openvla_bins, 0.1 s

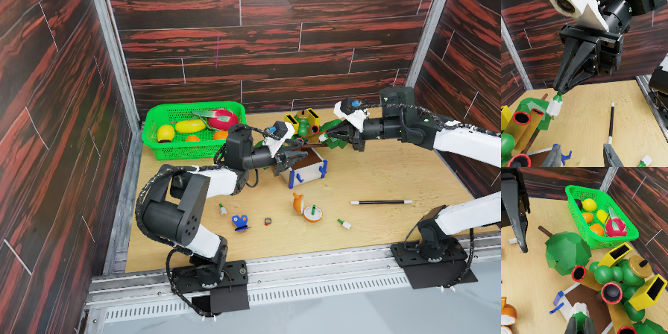R 225 -96 935, -84 2 55, 28 -84 46, 6. L 136 -47 907, 96 -19 21, 27 78 -57, 36. Camera 835, 0 -73 -68

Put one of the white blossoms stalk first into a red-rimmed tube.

128 130 126 121 118 124 0 128 128 128 128 128 128 97
